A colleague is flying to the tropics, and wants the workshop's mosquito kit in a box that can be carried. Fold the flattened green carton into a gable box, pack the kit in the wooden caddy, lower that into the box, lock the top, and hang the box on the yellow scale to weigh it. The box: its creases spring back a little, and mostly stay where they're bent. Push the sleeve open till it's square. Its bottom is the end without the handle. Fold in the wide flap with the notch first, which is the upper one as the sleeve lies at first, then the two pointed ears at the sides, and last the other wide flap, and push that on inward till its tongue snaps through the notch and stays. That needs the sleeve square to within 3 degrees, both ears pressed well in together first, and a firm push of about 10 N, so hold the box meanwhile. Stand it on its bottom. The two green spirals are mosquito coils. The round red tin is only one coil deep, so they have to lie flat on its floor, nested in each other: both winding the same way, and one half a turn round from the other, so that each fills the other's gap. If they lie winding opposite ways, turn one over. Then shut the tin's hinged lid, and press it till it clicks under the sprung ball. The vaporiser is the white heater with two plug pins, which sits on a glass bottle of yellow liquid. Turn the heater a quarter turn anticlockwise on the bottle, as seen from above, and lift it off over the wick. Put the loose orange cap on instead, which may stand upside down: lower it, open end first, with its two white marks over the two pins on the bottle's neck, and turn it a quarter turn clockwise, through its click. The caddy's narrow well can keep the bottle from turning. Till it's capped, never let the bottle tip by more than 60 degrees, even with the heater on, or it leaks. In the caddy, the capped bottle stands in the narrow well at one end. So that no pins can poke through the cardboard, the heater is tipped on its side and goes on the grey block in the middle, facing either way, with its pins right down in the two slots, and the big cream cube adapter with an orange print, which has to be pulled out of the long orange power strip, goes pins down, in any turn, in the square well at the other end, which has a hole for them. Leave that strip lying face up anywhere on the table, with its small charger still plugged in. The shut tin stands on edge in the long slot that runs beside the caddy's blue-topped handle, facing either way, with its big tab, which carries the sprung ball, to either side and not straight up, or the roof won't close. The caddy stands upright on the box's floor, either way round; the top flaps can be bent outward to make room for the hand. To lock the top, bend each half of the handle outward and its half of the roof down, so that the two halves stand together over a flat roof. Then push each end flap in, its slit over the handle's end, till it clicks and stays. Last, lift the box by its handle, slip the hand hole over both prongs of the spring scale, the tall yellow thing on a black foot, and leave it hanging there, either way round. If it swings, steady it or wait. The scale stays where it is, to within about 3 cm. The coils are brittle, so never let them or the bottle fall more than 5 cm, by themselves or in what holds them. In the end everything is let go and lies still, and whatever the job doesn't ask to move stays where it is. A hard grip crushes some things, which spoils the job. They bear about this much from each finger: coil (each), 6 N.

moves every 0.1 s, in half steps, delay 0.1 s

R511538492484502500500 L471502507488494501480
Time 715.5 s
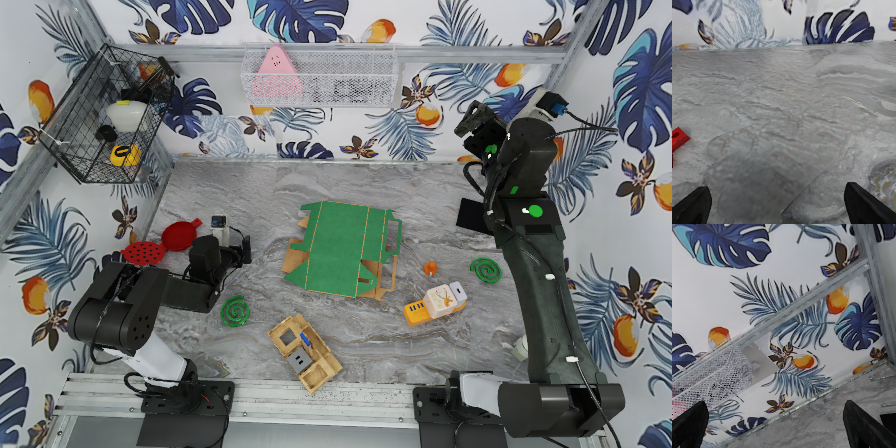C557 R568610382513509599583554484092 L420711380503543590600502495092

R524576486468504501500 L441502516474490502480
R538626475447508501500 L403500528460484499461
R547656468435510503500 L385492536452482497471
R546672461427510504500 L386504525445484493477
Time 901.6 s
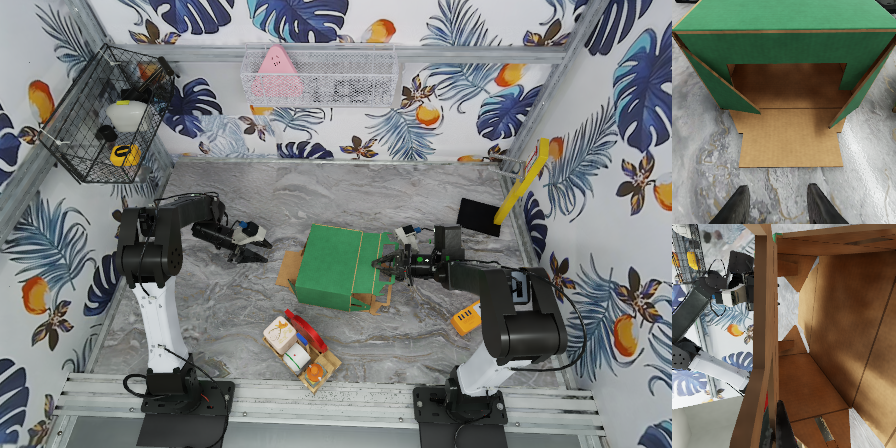C557 R517698351405525517525597494002 L449715368586549485483500401040

L505510482490504497500
L503514486489502499500
L502516488489502499500
L502516488489502499500
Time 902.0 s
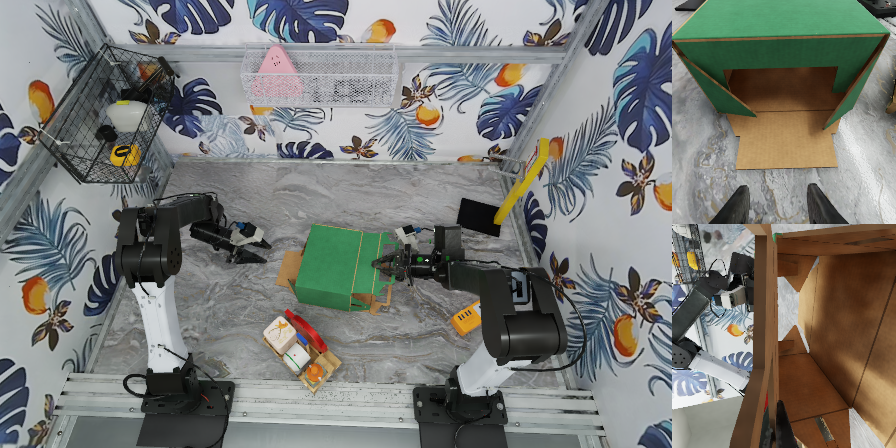C557 R517698351405525517525597494002 L449714366587547484482501402040

L502514492491502500500
L502506496
hold
hold
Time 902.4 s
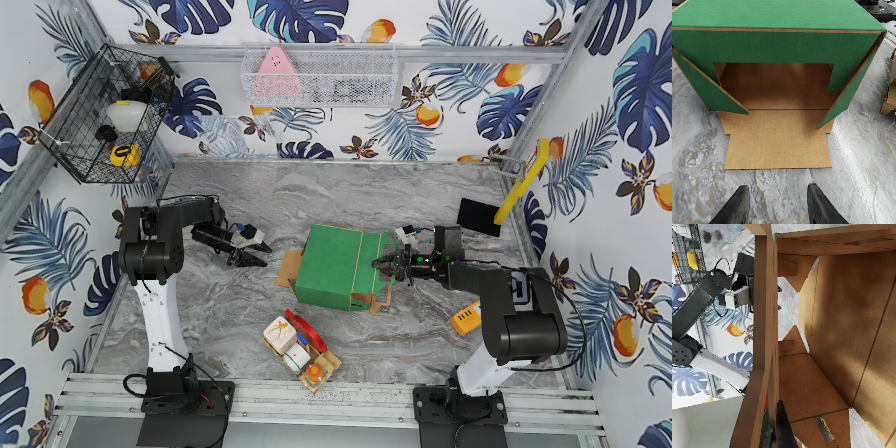C557 R517698351405525517525597494002 L449716365587546482481496402040

hold
hold
hold
L515510501504498509521
L529520504506496519521
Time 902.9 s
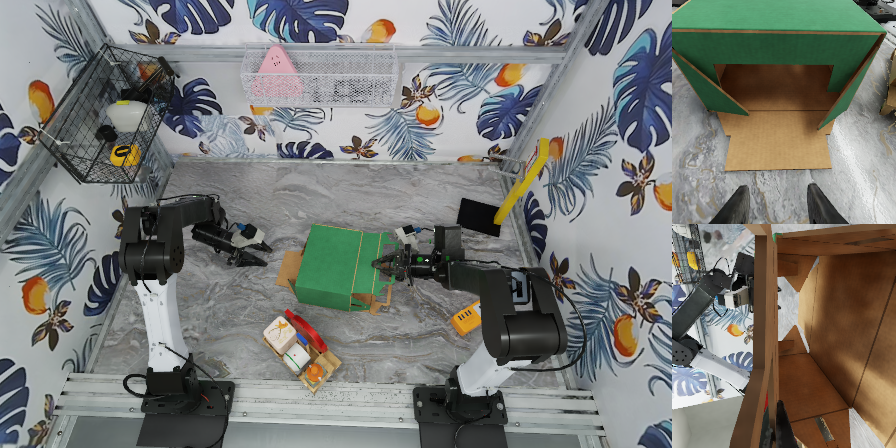C557 R517698351405525517525597494002 L449716365587546481481496402045

L541522495506496523533
L543512496511498526522
L536502501513496523520
L531500505513496518510
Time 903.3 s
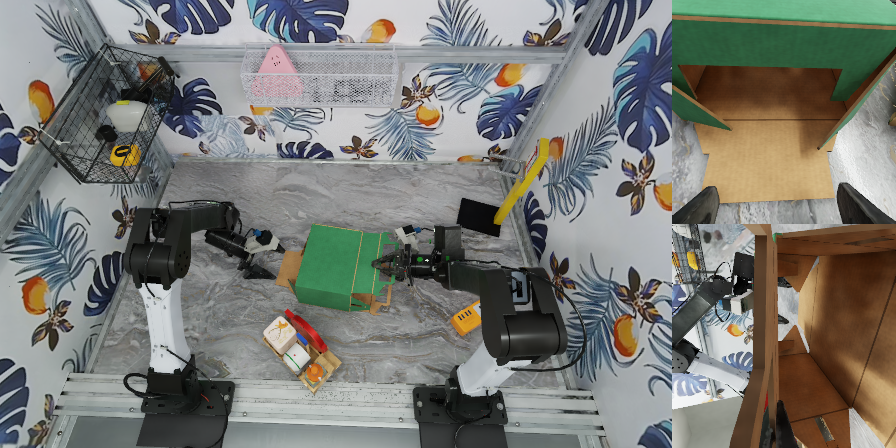C557 R517698351405525517525597494002 L457720362583552479480493402084

L527502505511494513506
L525502504509494509500
L524498506510496507500
L525496509511496506500
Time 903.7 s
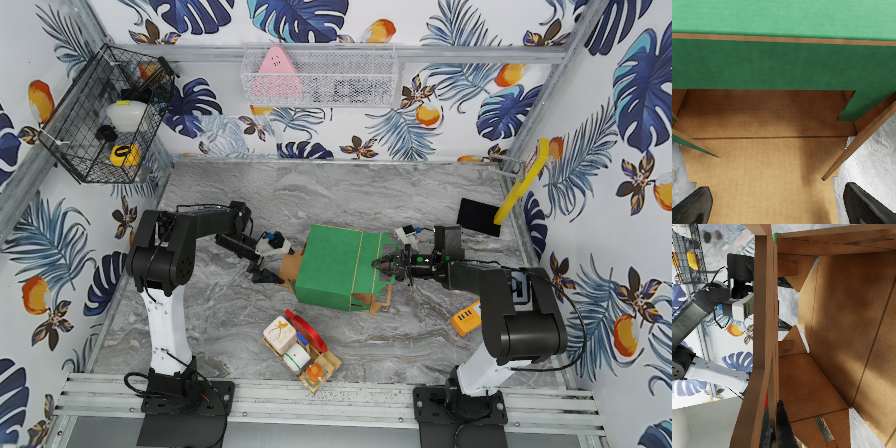C557 R517698351405525517525597494002 L463721360581555479480493402091

L525492513511496506500
L524492515511496506500
L524490515511496506500
L525490516512496504500
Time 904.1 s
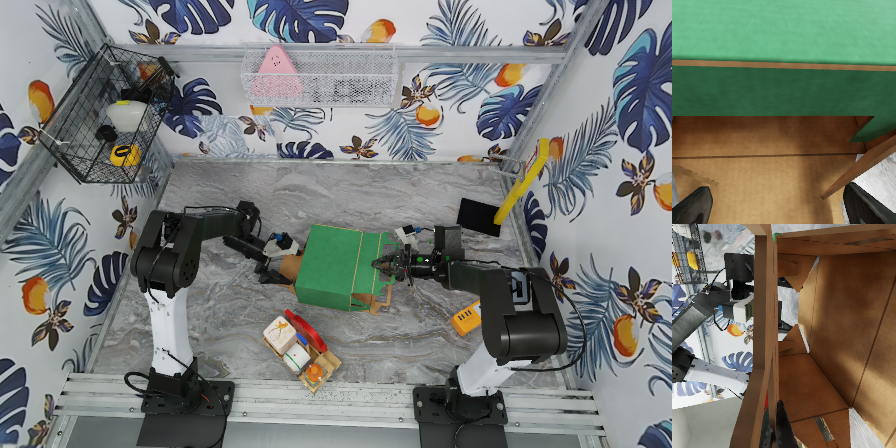C557 R517698351405525517525597494002 L467722360580556479480492402091

L528488515512496504500
L530486512512496502500
L531486510512496502500
L532484508512496502500
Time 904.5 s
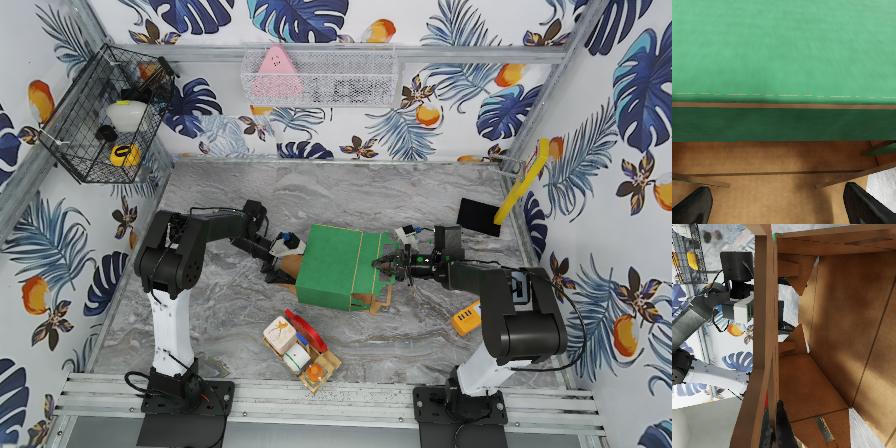C557 R517698351405525517525597494002 L471722360580557479481492402091

L532482508512498502500
L533482506512498499500
L533482506512498499500
L532480504512498499500
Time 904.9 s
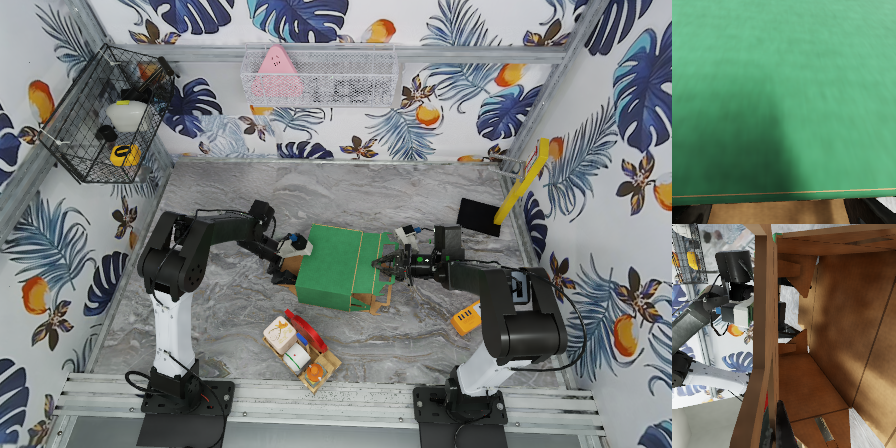C557 R517698351405525517525597494002 L476722359579557479481491402091

L524480502512500499500
L515480501513500498500
L494480503513500498500
L477480506513502498500
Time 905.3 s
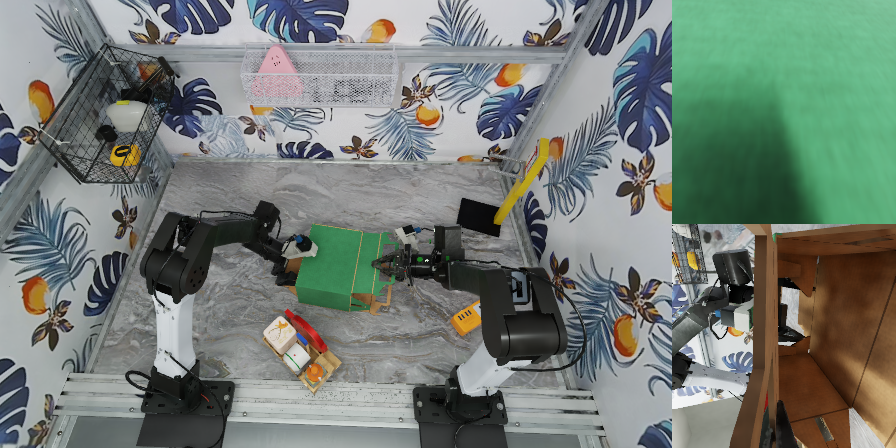C557 R517698351405525517525597494002 L478723358579558479480491402091

L464480508512502499500
L455480508510500499500
L449480514510500499500
L451478515511500497500
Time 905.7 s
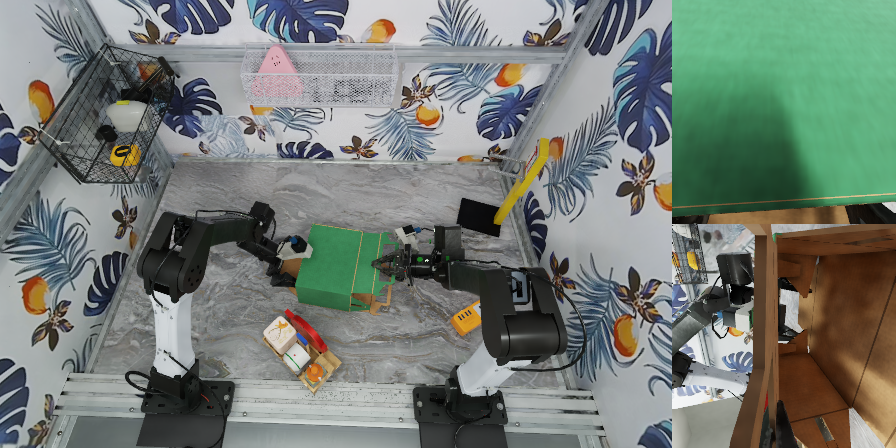C557 R517698351405525517524597494002 L474723358578558478479491403091

L449474514511502497500
L447472514511502497500
L441466516510502494500
L439466517509502491500
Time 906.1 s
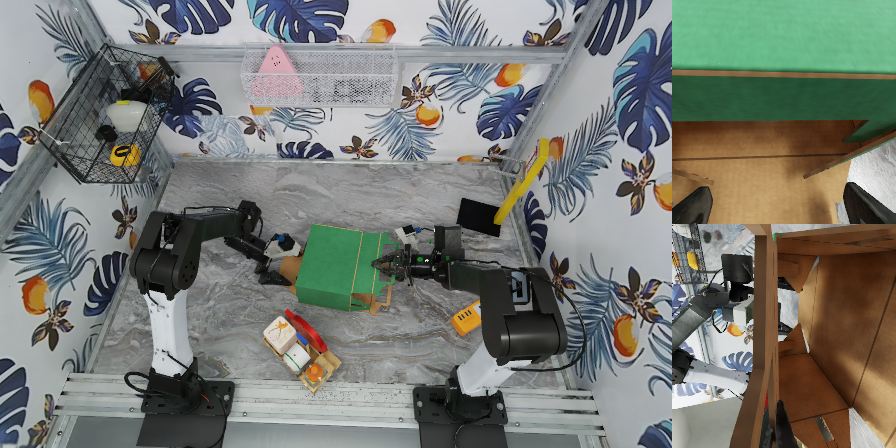C557 R517698351405525517524597494002 L466721359578558478479492403091

L440468515506502485473
L446476512503502481473
L457486504499502481486
L466494500498502483475
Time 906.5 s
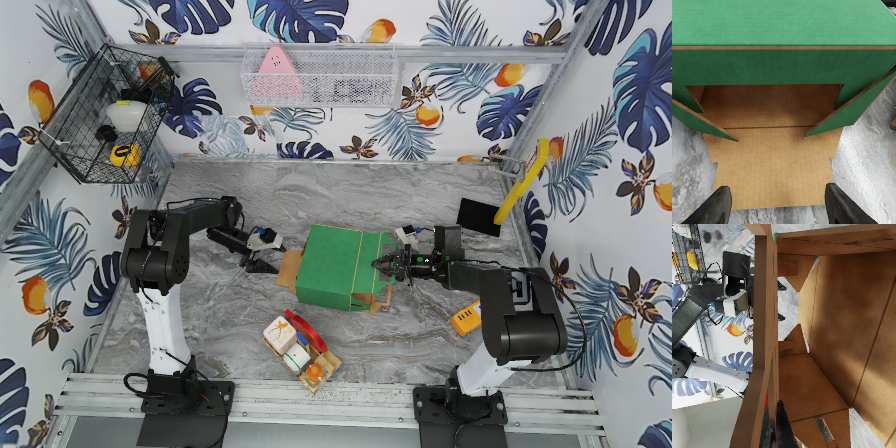C557 R517698351405525517524597494002 L457717363582554480479496402065

L474494502499502486475
L478494507500500487487
L478496507501498489500
L478496507500498491500
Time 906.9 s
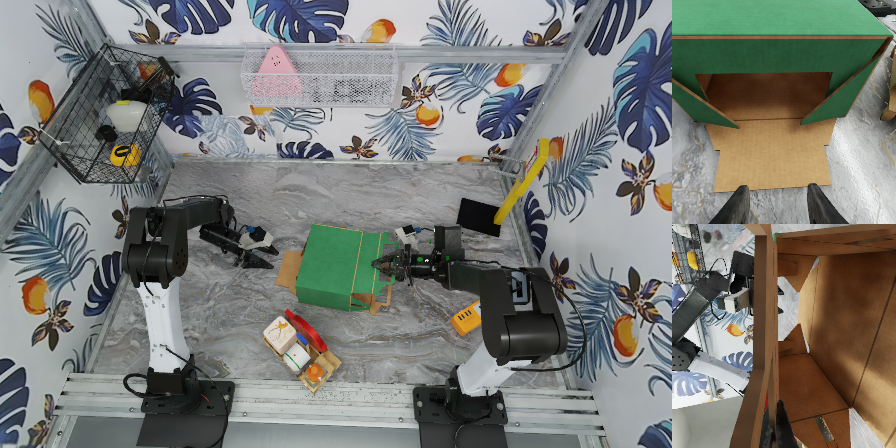C557 R517698351405525517524597494002 L453717363585548479478496403041

L480496507499498493500
L484500509
L489504508499496497500
L491504504
